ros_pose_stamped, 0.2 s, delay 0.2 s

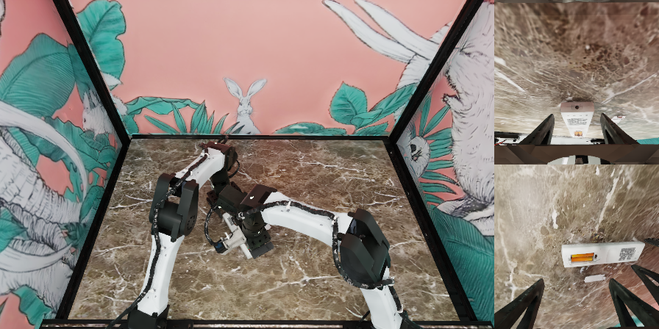R 245 48 83, 9 3 -100, 86 50 9, 90. L 371 124 30, -30 -17 -94, 50 -87 0, 66. Camera -109 61 881, 63 0 -78, 1 -100 0
right_pose: {position: {x: 0.2449, y: 0.0483, z: 0.0829}, orientation: {x: 0.500, y: 0.865, z: 0.034, w: 0.030}}
right_gripper: {position: 0.0903}
left_pose: {position: {x: 0.3713, y: 0.1240, z: 0.0297}, orientation: {x: 0.951, y: 0.255, z: -0.167, w: 0.044}}
left_gripper: {position: 0.0664}

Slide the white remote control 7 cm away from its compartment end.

right_pose: {position: {x: 0.2448, y: 0.0481, z: 0.0827}, orientation: {x: 0.500, y: 0.865, z: 0.034, w: 0.029}}
right_gripper: {position: 0.0906}
left_pose: {position: {x: 0.3667, y: 0.1204, z: 0.0170}, orientation: {x: 0.946, y: 0.258, z: -0.190, w: 0.044}}
left_gripper: {position: 0.0656}
